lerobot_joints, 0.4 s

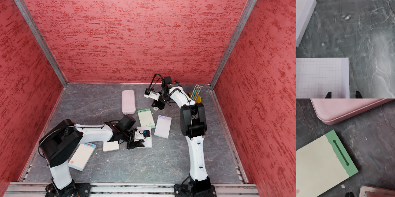R joints 13 132 112 -52 -31 -56, 484 -108 80, 13 54 -83, 96 -27 -2, 0. L joints -45 107 56 -7 28 36, 239 -43 40, -1 -66 -75, -100 -1 2, 23. Camera -118 -63 884, 63 -1 -77, 1 -100 2
{"right_j1.pos": 13.2, "right_j2.pos": 132.4, "right_j3.pos": 111.9, "right_j4.pos": -52.0, "right_j5.pos": -31.3, "right_j6.pos": -56.3, "right_grip.pos": 0, "left_j1.pos": -44.6, "left_j2.pos": 107.0, "left_j3.pos": 56.1, "left_j4.pos": -6.8, "left_j5.pos": 28.3, "left_j6.pos": 35.7, "left_grip.pos": 24}

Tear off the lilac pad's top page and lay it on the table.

{"right_j1.pos": 13.2, "right_j2.pos": 132.4, "right_j3.pos": 111.9, "right_j4.pos": -52.0, "right_j5.pos": -31.3, "right_j6.pos": -56.3, "right_grip.pos": 0, "left_j1.pos": -45.0, "left_j2.pos": 111.8, "left_j3.pos": 57.1, "left_j4.pos": -2.3, "left_j5.pos": 26.6, "left_j6.pos": 35.0, "left_grip.pos": 26}
